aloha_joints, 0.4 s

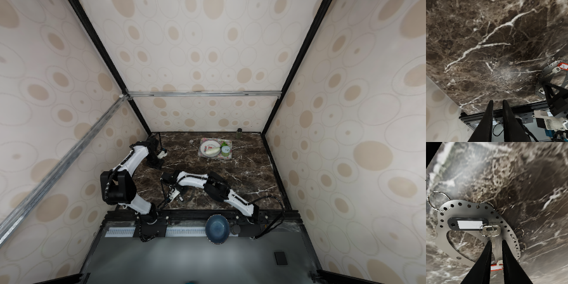R joints 70 139 116 -62 1 -69, 165 153 18, 5 7 -100, 65 76 8, 19. L joints 0 92 74 -73 0 19, 278 307 135, -2 0 -100, -32 -95 0, 14. Camera -127 -60 903, 64 -1 -77, 0 -100 0
[-0.002, 1.612, 1.292, -1.277, -0.001, 0.330, 0.15, 1.229, 2.433, 2.016, -1.081, 0.026, -1.198, 0.20]

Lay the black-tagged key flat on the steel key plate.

[-0.002, 1.612, 1.292, -1.277, -0.001, 0.330, 0.16, 1.232, 2.432, 2.046, -1.121, 0.030, -1.186, 0.13]
